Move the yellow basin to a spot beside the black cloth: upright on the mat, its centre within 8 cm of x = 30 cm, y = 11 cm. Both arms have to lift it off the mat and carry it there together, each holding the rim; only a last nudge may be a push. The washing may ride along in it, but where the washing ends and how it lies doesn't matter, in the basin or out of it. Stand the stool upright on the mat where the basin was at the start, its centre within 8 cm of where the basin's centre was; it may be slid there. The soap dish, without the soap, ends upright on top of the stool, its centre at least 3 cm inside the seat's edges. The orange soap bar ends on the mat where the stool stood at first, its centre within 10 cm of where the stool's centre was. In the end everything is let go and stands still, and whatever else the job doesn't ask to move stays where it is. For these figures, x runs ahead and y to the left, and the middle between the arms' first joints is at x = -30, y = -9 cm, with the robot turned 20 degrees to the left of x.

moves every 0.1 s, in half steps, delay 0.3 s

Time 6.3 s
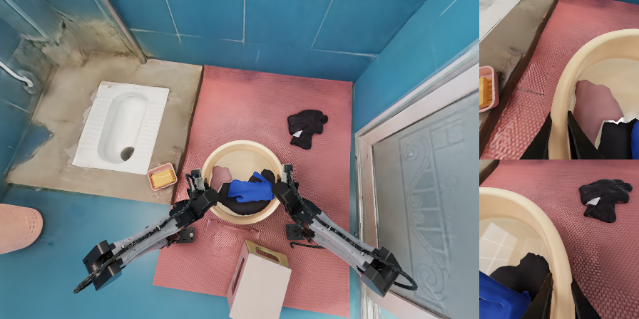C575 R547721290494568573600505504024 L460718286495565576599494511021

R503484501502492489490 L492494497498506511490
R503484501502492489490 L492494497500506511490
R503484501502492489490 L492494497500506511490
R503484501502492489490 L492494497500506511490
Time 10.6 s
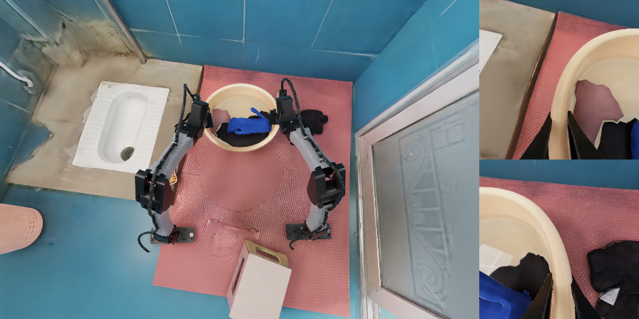C575 R544715368493576565600506504023 L458711363495574568599495512021

R502464600522494491490 L495484598518508513490
R502480589522494491490 L496502589517508511490
R502496566521494492490 L495518564517508511490
R502504549521494492490 L497526548517508511490
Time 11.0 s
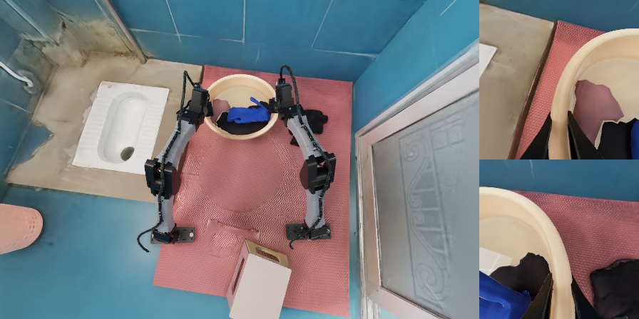C575 R544716382493575566600506504023 L458712377495573568599495512021

R502510538520494490490 L497532536515508511490
R503516535518494491490 L496536534515508511490
R501520530516494492490 L496538527512508510490
R501524525514494492490 L496542523509508512490
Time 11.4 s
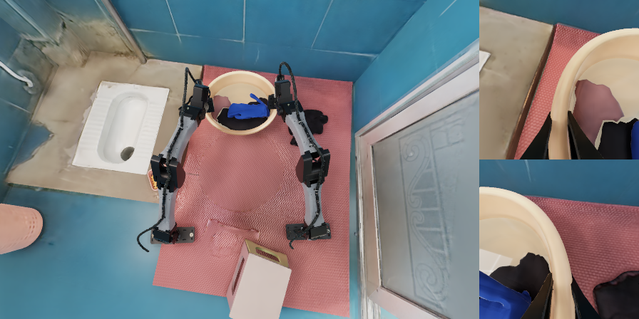C575 R544719389493574567600506504023 L457716383495572569599495512021

R502524521510494492490 L495540519507508512490
R502522516508494493490 L495540515504508511490
R501520515505494492530 L496540512502508510532
R501520515505494492530 L496538512502508510532
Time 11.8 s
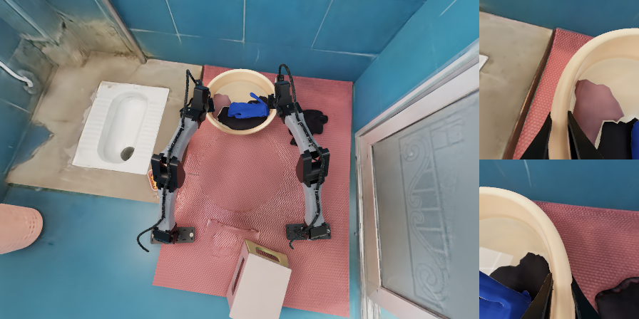C575 R544720391493571570600505504023 L458717385495569573599495512021

R502520512504496494526 L496536512503504507526
R500520511 L500524517507496495500
R499522509500504506500 L501520519507492491500
R500524504498506507500 L501520519506492489500
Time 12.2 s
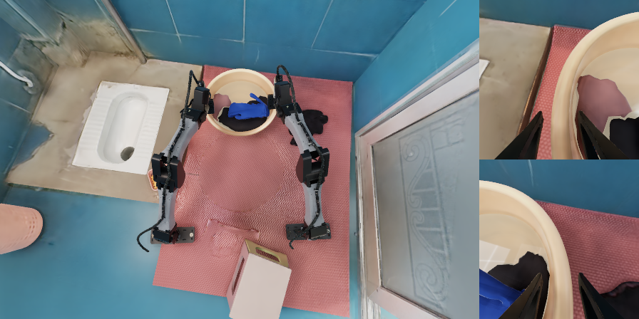C575 R544720391494570571600499509052 L457719385494570572600503506052

R498518501498504507500 L501520515505492490500
R498486490498504507500 L501496502503494492500
R498464479 L499474487500496494500
R500442468 L499450475
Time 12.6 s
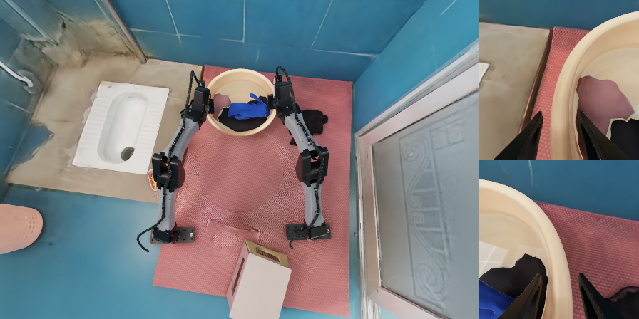C575 R545722393494568573600499509053 L457720386494568573600503505052

R499420460 L499430464
R499422464 L500432466
R497420475 L501432474
R495432482 L505432485
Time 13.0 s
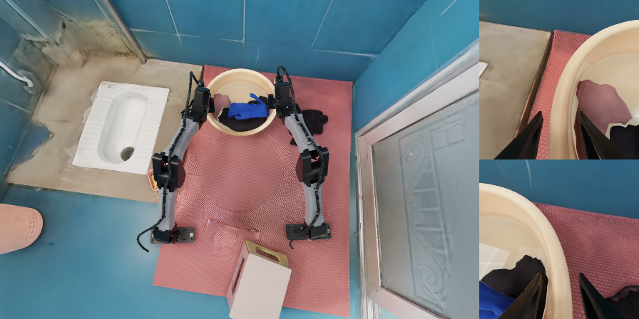C575 R545722392494569572600500507053 L457720386494567574600500508052

R494444485 L506430489507500497500
R494446485 L506430489507500497500
R493446488 L506430489507500497500
R496448491505500502500 L504432494509500496500
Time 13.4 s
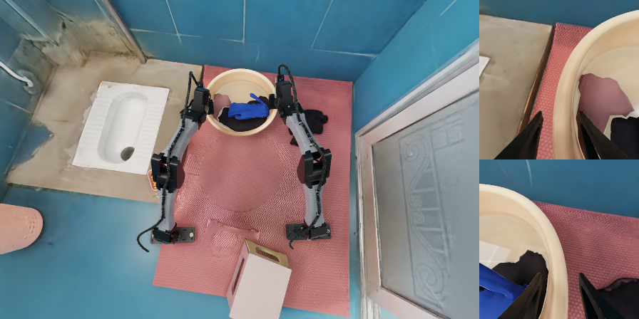C575 R545718390495570571600500507053 L456720384493570571600501508052

R496460495 L505438502511500496500
R497482499 L506458504509500496500
L507484506
R498508501 L505498507
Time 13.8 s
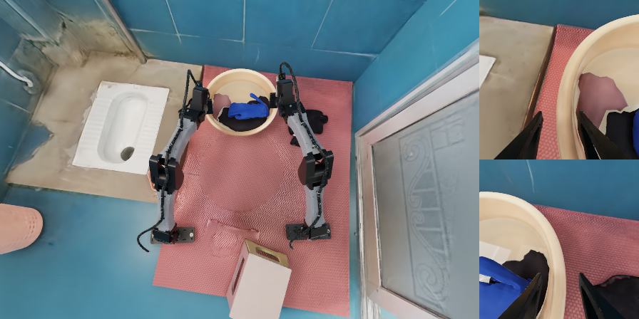C575 R546713389494569572600501507053 L456715382493570571600501509052

R499506503 L505500507
R499504503 L505500507
R499504503 L504502505
R500504504 L503506503
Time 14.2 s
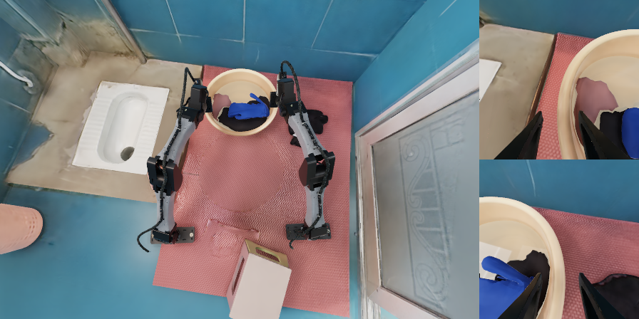C575 R546711388494569572600501506053 L456711382493568573600500509052

R500504504 L503508503
R499504503 L503508503
R499504503 L503510501
R499506503 L503512501
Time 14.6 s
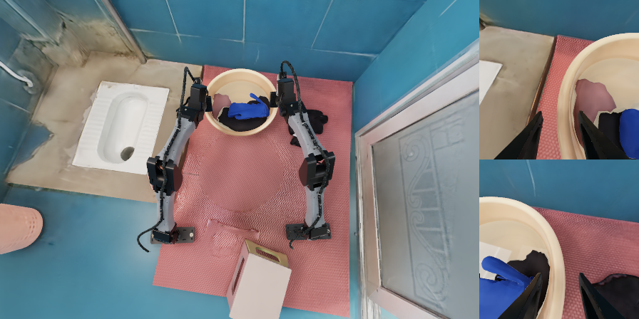C575 R546711388494569572600501506053 L456710383493568573600500509052

R499506503 L503514501
R499506503 L502514499
R499506503 L500512500
R499506503 L500512500
R499508503 L500512500
R500510500 L499512498
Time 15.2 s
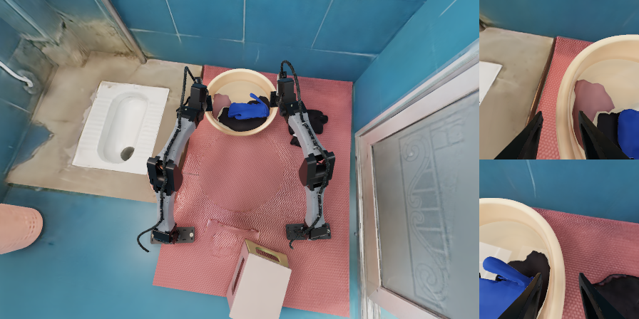C575 R546710388494569572600501506053 L456709383494567574600500509052

R500508500 L499508498
R500504500
hold
hold
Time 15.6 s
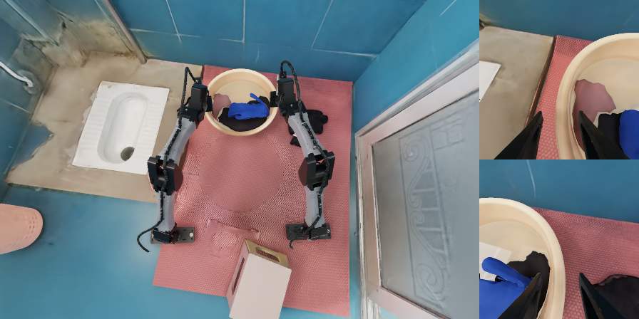C575 R546711389494569572600501506053 L457710383494567574600500509052

hold
hold
hold
R500504500
R499504498
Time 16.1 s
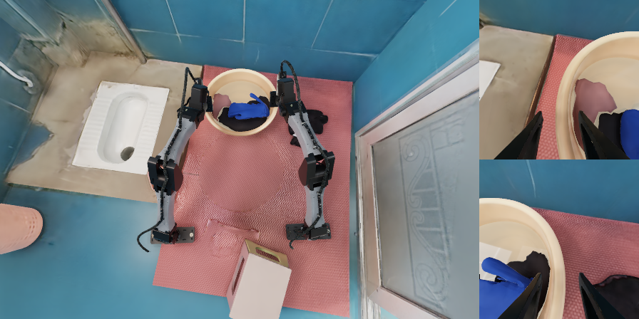C575 R546711389494569572600501506053 L456711383494568573600500509052

R498492479498496494500 L499494492
R497480458496492491500 L497488486
R492464435495486482500 L493482477498504501500
R484426420498480479500 L491460476501506502500
R479394416504474477500 L486438475504510500500
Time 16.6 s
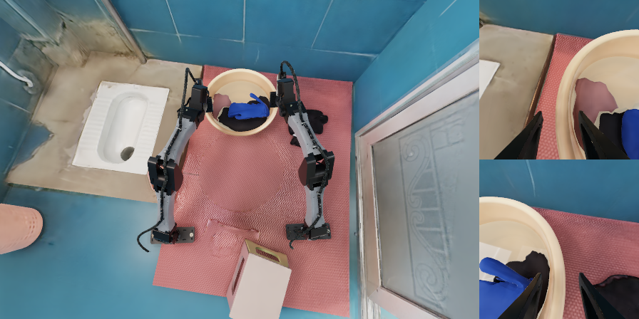C575 R546713388495570571600501507053 L456713382493569572600500509052

R478392414503472475500 L480424476504514500500
R482414408498470473500 L475426473504516500500
R485440405493470471500 L468436474501516502500
R485456399489470470500 L461452472496518501500
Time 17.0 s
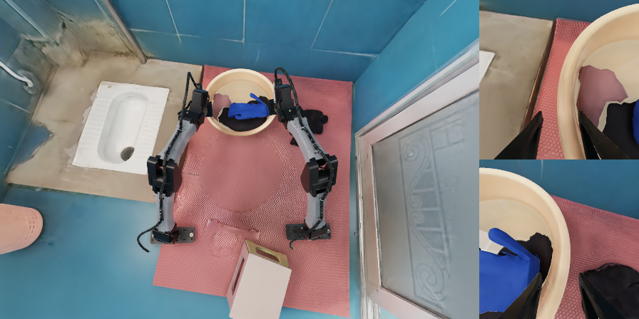C575 R543710377495573568598492515053 L456717378494572569600502506052

R484458397489468470500 L461458472494518502500
R484454397490468469500 L461462466493520503500
R483452395491466471500 L462464461493520503500
R486454396491466471500 L466462462494522500500
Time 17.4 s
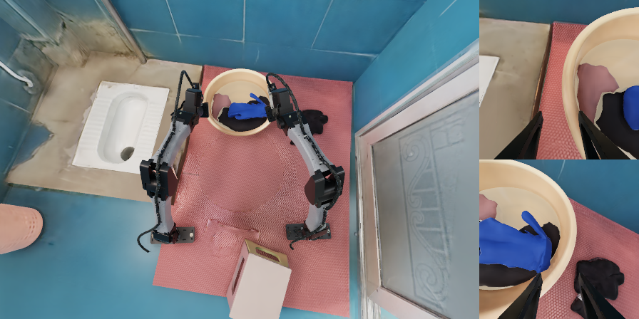C575 R539703366495575565594481530053 L453712375499573568600502499052

R485458394491466471500 L470462462494524500500
R489464393491466471506 L470462462496524500500
R489466393491466471506 L472464459494524500500
R491468392492466473505 L473466457493524498500
